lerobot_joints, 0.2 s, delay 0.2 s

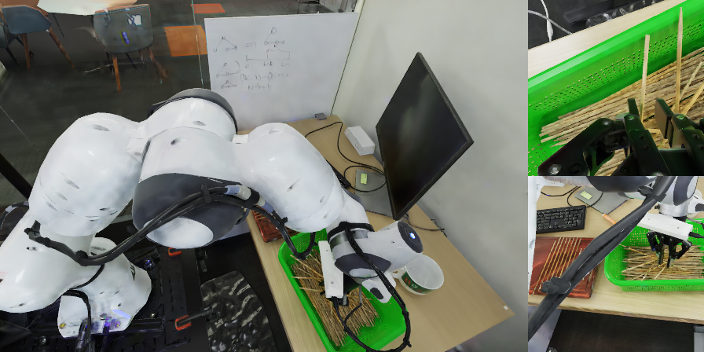R joints -19 40 4 -104 -2 127 3, 545 -148 102, -28 11 -95, 33 95 1, 24. Camera 249 -327 875, 25 62 -74, 95 -31 6
{"j1.pos": -19.3, "j2.pos": 39.6, "j3.pos": 3.6, "j4.pos": -104.3, "j5.pos": -2.0, "j6.pos": 127.1, "j7.pos": 2.9, "grip.pos": 27}

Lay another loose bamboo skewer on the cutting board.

{"j1.pos": -19.1, "j2.pos": 41.6, "j3.pos": 3.4, "j4.pos": -103.6, "j5.pos": -2.2, "j6.pos": 128.3, "j7.pos": 3.2, "grip.pos": 27}
